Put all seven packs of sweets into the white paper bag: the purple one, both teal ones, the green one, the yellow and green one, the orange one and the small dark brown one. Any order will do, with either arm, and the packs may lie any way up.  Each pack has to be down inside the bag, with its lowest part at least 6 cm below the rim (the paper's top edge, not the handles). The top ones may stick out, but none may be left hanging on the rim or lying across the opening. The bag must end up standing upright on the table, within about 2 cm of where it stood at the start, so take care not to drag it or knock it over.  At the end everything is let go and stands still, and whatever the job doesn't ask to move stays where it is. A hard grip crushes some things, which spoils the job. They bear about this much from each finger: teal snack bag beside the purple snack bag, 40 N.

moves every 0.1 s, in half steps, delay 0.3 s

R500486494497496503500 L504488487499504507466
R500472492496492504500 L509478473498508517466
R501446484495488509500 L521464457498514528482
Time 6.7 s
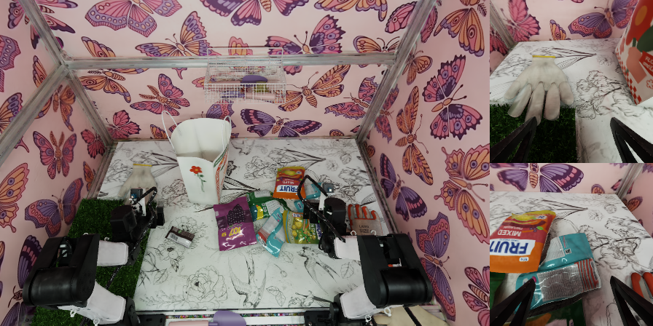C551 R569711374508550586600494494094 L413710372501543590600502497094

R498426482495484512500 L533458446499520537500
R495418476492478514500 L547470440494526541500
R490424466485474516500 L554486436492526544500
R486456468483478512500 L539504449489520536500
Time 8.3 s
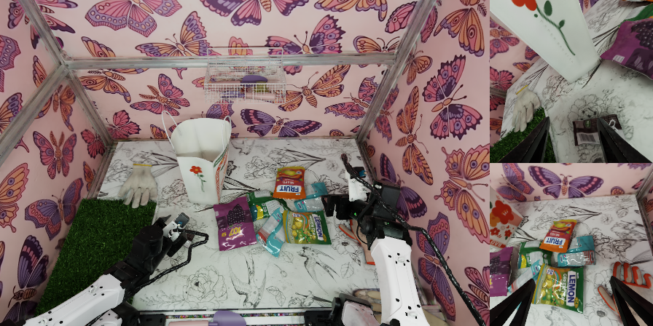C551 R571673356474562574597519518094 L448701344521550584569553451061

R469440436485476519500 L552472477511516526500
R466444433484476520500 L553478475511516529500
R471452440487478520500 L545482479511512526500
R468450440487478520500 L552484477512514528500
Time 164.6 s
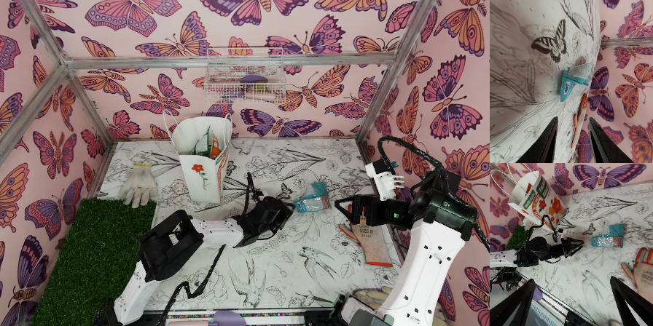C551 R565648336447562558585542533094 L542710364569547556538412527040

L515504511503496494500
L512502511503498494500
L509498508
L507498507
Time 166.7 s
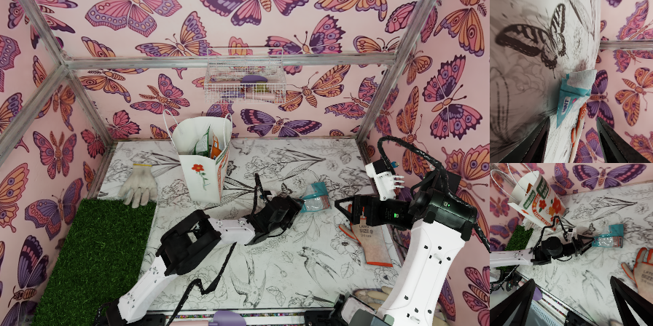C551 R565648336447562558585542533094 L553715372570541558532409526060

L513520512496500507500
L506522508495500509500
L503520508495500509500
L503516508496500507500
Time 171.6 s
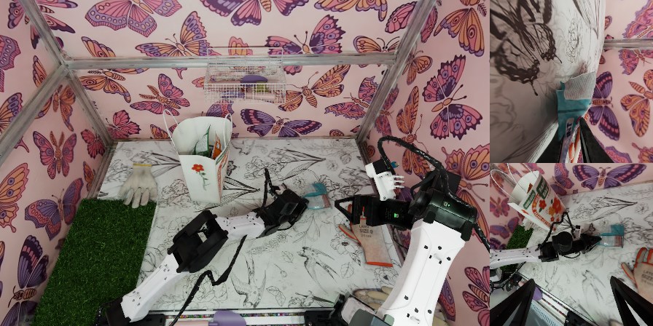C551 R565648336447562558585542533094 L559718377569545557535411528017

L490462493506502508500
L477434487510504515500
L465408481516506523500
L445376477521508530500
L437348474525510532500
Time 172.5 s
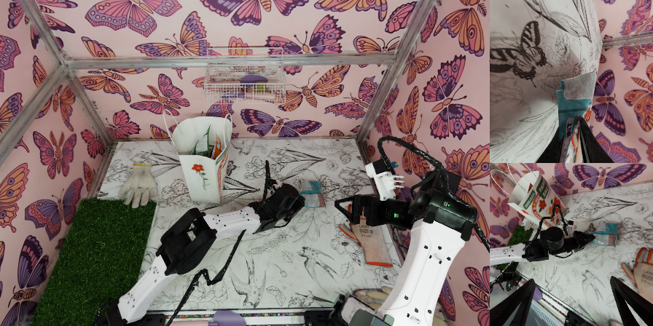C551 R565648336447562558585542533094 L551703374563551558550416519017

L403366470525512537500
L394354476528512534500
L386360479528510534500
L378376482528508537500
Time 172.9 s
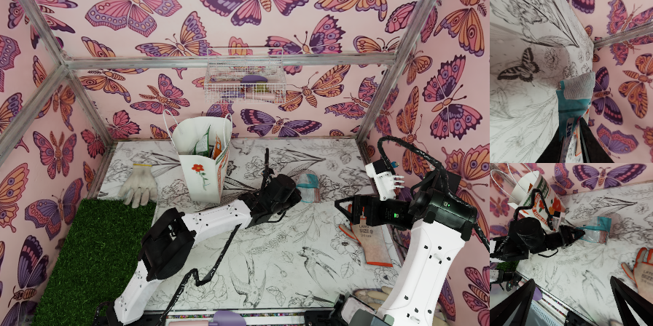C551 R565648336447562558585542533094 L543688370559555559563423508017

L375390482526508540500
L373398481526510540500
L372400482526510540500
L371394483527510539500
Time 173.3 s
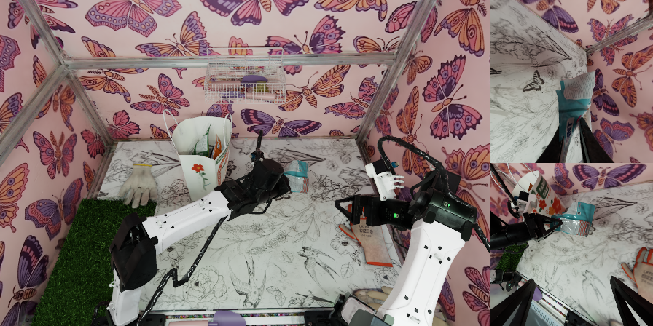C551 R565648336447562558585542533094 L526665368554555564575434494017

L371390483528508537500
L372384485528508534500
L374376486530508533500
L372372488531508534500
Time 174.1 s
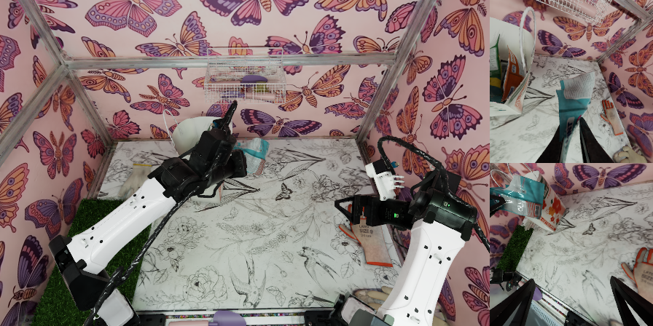C551 R565648336447562558585542533094 L492635368539554574591466476017

L390414501524498539500
L405436508520496537500
L418456514514492538500
L428478534508486538500
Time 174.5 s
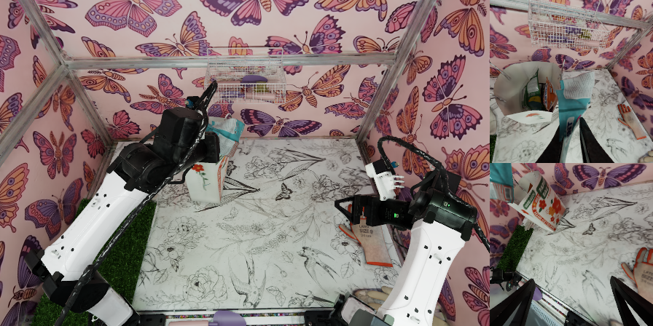C551 R565648336447562558585542533094 L477620370531550581595482474017

L431494548506480538500
L438520555498476534500
L448532550494476527500
L458530540494476521500
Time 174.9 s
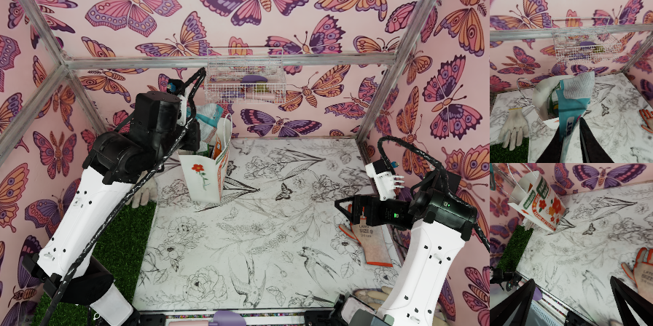C551 R565648336447562558585542533094 L467614375518548586598499479017

L466518528498480514500
L470512518499482510500
L472508512500484506500
L475506512500486503500
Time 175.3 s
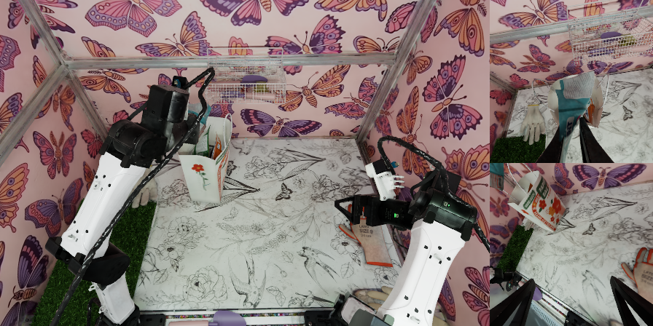C551 R565648336447562558585542533094 L462621383503553585599511489017

L478506512500486500500
L479506511500486500500
L481506509500486500500
L481506509500486500500
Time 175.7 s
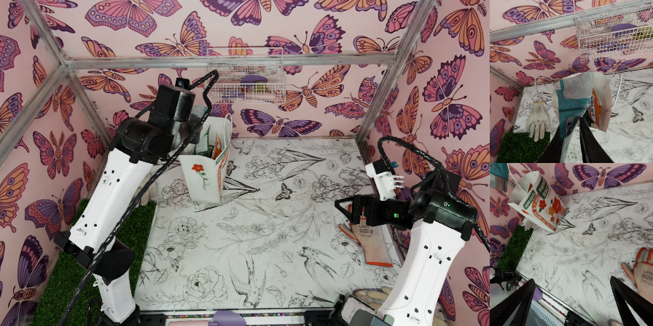C551 R565648336447562558585542533094 L460624385497555583599515494017

L482504508501488499500
L482498505501490499500
L482494502503490500500
L483494501503492500500
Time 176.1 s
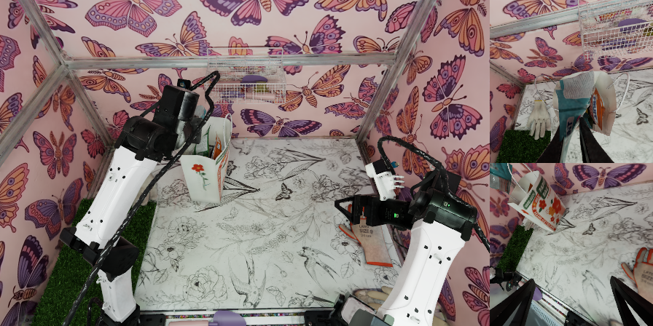C551 R565648336447562558585542533094 L460626386494556583599515496017

L483494501503492500500
L484494499501494499500
L487496499501494499500
L490496499
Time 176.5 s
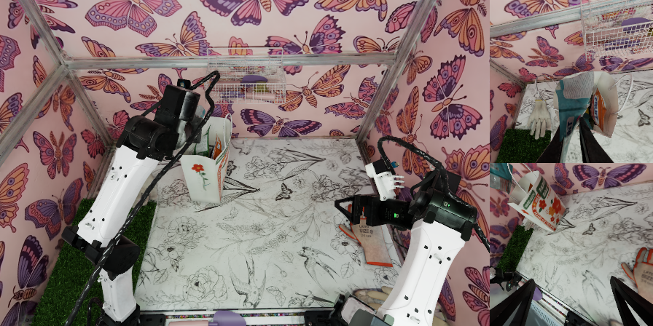C551 R565648336447562558585542533094 L459626387493556583599515498017

L494496497
L497496497
L498496496
L498496496
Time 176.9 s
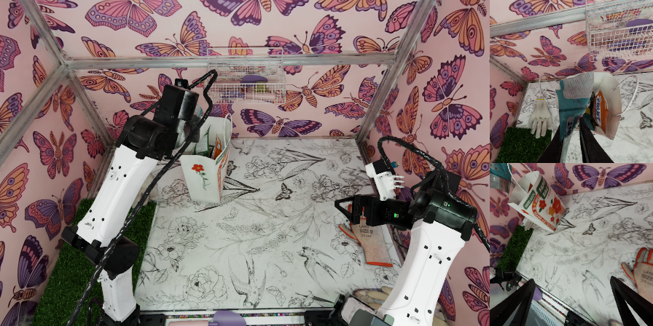C551 R565648336447562558585542533094 L458626387491556583599515501017

L498496496
L500496497
L500496497
L500496497
L499496499
L500496497
L500496497
L500496497
L499496499
L499496499
L499496499
L499496499
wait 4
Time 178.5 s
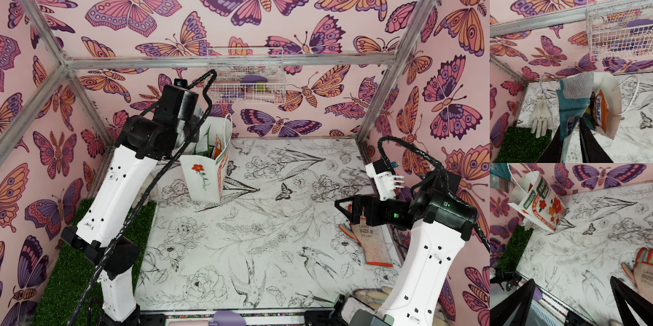C551 R565648336447562558585542533094 L457625387491556583599515501016

hold
L500522508497494497500
L498544517491486495500
L495572528486476492500
L494590538484470491500
L499590537483474495500
L501600537480474495500
L498600531479474497500
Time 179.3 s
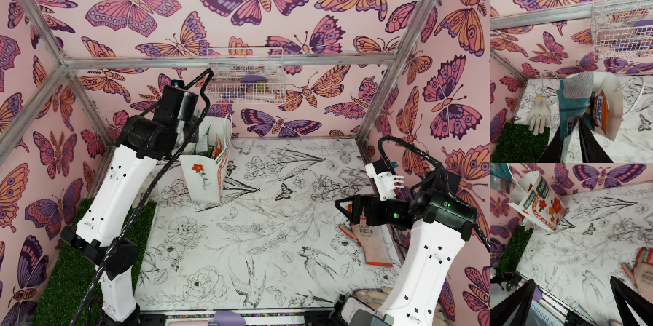C551 R565648336447562558585542533094 L456629388487558581599510508016

L497584527483478498500
L495578523484480499500
L494566519487480499500
L495564517487480499500
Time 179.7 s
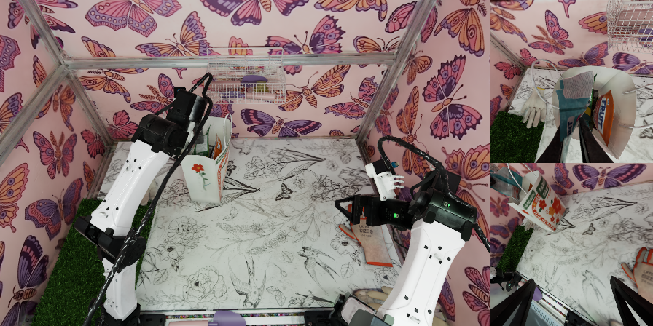C551 R565648336447562558585542533094 L456641393481565574598508519016

L495566517487482502500
L496564516486486503500
L495556512489488503500
L493554510487488505500
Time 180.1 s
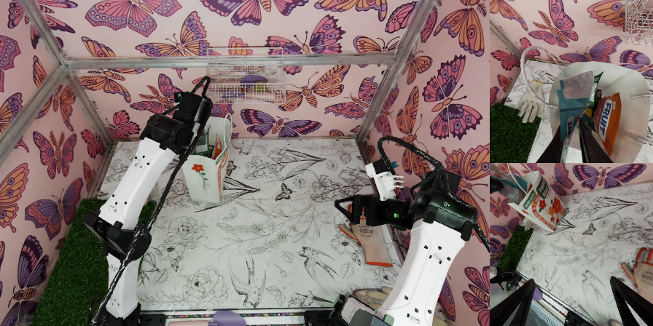C551 R565648336447562558585542533094 L455645394478567571597505525016

L493554510487488505500
L496558510487488505500
L496558510487488505500
L496548507489492506500
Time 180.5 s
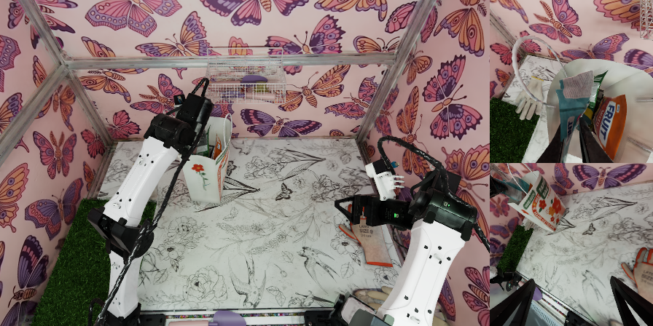C551 R565648336447562558585542533094 L455648395477569569596504529016

L496544507490494507500
L496542507490494507500
L496542507490496507500
L496540507489496509500
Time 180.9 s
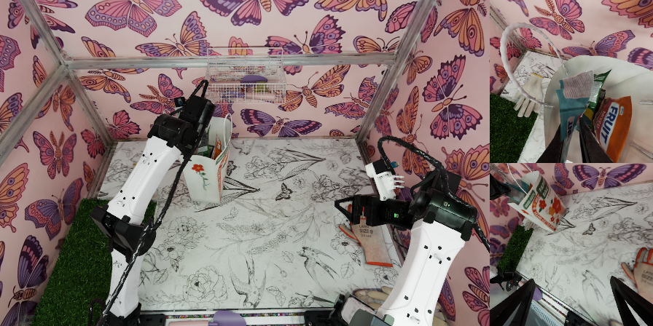C551 R565648336447562558585542533094 L455650395476570567595503531016

L497542506490496510500
L499538504492496509500
L499524501495498506500
L500508500
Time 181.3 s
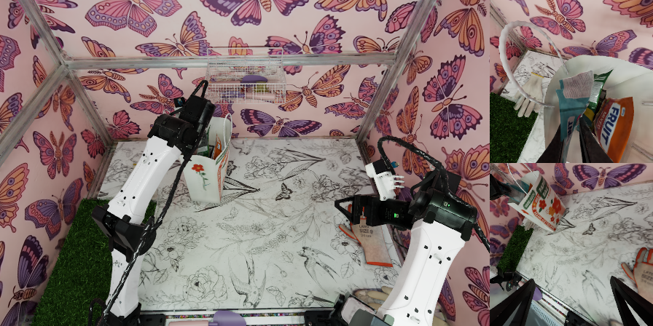C551 R565648336447562558585542533094 L454652396474571566595505532016

hold
hold
hold
hold
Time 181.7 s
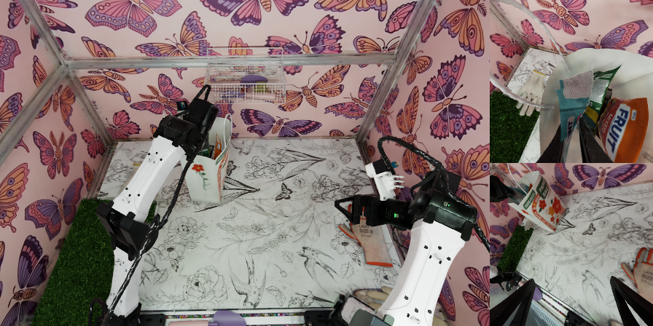C551 R565648336447562558585542533094 L454655396471571564594508533016

hold
L501502499499500499522
L501502499499500499522
L501502499500500500514
hold
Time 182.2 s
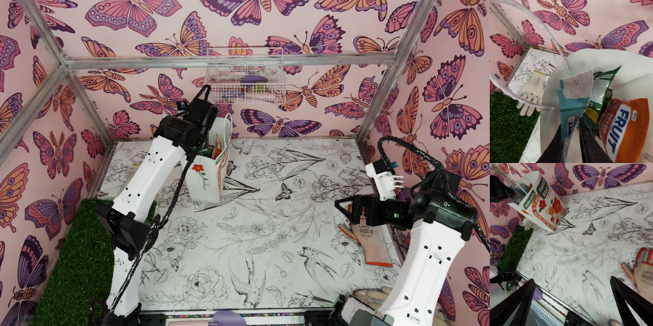C551 R565648336447562558585542533094 L454655396471571564594508533023

hold
hold
L505486488
L512470476504504498500
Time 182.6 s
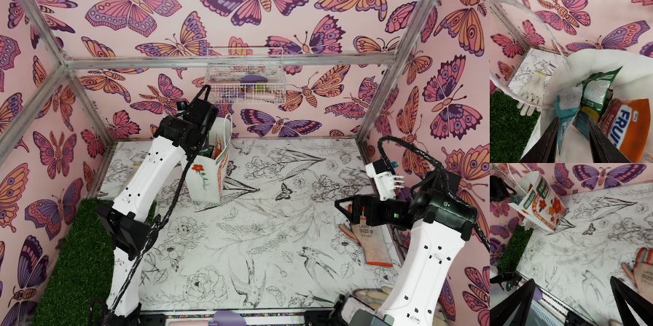C551 R565648336447562558585542533094 L454655396471571564594508534037

L508452456506504497500
L505440439506504497500
L490426425506502497500
L477424424506498497500
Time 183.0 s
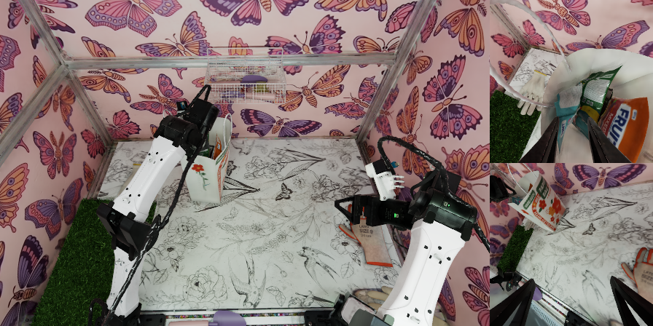C551 R565648336447562558585542533094 L455655395471571564594509533037

L472436430
L474456443
L478472450
L480482454
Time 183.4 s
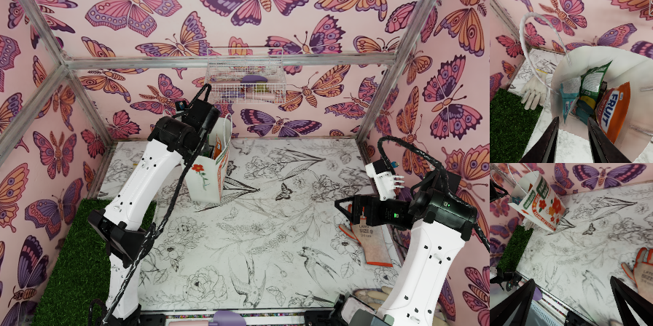C551 R565648336447562558585542533094 L455646386473570566594506532037

L483482457499498501500
L485478464
L486476468
L485478467500498500500
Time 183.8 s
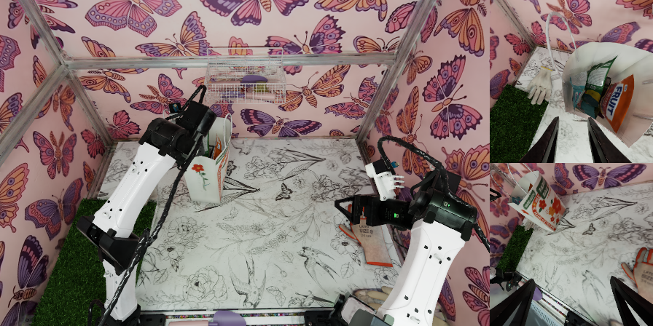C551 R565648336447562558585542533094 L453645380471571564594508533037

L483478465
L483478468
L486478474
L488478478
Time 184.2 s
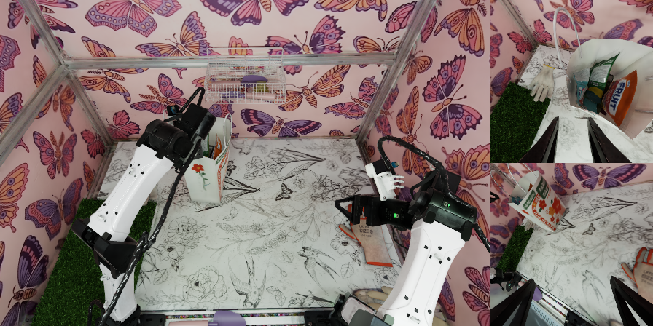C551 R565648336447562558585542533094 L452645378470572563594509534037

L489482482
L491484483
L491484483
L494484486
